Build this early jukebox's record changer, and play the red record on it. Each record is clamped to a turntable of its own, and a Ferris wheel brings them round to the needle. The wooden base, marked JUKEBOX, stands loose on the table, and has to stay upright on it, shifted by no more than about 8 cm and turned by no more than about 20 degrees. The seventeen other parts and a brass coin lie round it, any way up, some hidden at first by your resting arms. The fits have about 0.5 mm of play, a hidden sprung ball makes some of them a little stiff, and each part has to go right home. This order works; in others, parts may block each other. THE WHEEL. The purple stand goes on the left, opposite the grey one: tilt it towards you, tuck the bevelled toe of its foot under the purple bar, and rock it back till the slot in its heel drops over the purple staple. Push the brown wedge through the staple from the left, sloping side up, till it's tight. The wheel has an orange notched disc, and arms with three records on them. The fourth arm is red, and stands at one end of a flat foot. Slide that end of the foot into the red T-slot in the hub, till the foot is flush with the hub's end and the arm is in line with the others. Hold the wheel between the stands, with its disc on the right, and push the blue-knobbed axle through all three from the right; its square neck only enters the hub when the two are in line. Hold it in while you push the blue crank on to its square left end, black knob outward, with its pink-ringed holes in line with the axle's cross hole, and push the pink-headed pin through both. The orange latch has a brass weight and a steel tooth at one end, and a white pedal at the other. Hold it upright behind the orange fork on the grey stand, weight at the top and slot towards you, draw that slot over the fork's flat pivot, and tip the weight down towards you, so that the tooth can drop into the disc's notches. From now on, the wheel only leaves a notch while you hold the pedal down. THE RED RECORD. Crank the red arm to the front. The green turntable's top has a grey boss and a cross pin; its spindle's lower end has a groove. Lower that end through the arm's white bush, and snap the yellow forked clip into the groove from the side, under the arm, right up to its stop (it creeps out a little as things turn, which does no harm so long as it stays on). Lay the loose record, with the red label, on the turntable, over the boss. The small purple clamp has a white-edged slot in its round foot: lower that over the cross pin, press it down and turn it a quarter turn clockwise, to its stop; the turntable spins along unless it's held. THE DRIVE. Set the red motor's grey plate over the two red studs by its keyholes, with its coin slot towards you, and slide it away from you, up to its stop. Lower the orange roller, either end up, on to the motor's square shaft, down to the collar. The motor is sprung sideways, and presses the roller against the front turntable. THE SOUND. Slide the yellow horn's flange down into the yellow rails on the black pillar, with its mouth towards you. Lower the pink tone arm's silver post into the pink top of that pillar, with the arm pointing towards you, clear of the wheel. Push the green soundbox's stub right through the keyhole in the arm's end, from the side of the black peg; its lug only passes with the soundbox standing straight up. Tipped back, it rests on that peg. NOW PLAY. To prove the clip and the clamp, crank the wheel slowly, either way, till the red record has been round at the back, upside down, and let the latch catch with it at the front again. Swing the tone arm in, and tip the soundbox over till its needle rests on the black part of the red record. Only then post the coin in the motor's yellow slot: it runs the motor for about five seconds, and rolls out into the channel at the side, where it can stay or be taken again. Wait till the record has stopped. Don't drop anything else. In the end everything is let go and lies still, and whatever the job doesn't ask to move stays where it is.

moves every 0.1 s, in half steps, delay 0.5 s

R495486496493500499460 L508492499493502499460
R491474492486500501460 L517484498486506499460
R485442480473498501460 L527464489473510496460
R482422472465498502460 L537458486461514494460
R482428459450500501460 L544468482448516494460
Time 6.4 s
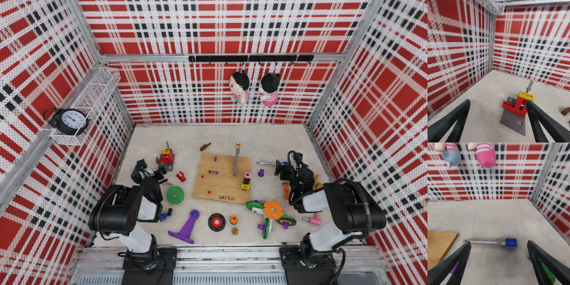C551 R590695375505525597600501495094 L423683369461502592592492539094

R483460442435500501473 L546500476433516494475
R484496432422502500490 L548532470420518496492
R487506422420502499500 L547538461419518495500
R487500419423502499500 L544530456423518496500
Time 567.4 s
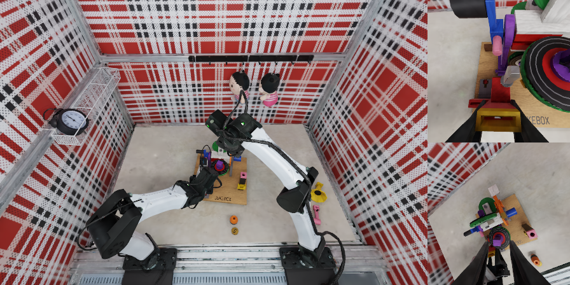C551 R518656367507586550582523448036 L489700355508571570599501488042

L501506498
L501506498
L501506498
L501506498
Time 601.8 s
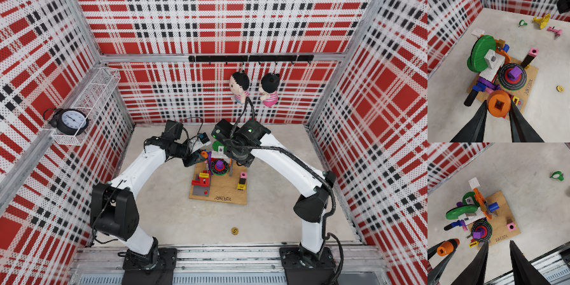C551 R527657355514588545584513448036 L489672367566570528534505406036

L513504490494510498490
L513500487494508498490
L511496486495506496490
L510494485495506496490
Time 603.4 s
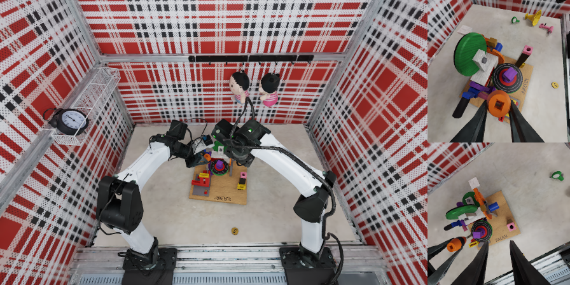C551 R527657355514588545584513448036 L492675366568571520527501404036

L499500502
L499502502
L499506502
L497510500
L496514502
L496518502
L496520502
L496524499
L494526498
L495524496
L497520497
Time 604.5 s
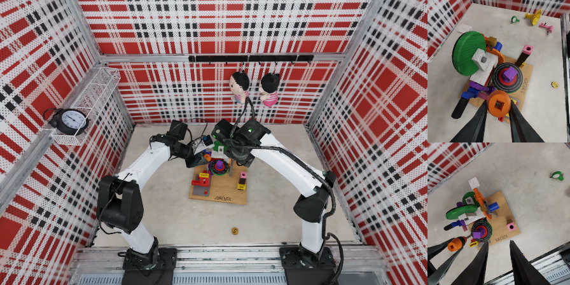C551 R527657355514588545584513448036 L492675366568571519527501404036

L497518497
L497518497
L497518497
L497514497
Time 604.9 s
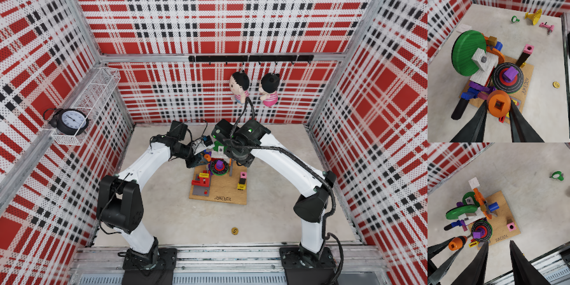C551 R527657355514588545584513448036 L492676366568571520526501404036

L498506499
hold
hold
L500502500
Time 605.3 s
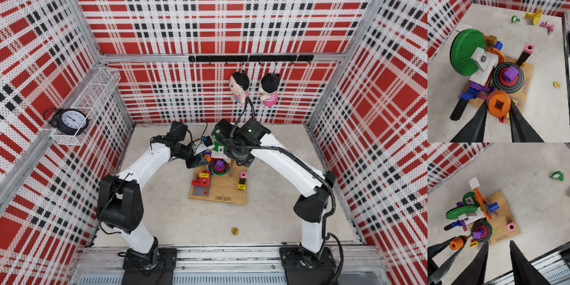C551 R527657355514588545584513448036 L492677366568571519526501404036

L500504500
L500506500
L498508499
L499508502
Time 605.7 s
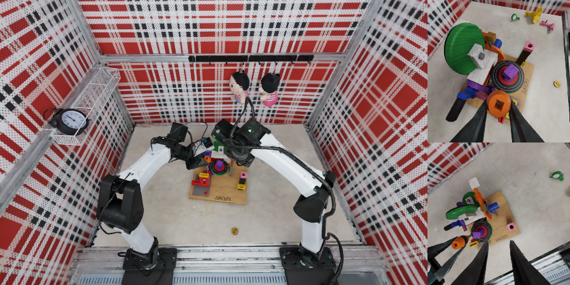C551 R527657355514588545584513448036 L492678366568571519526501404036

L500508500
L499508502
L497510500
L498508499
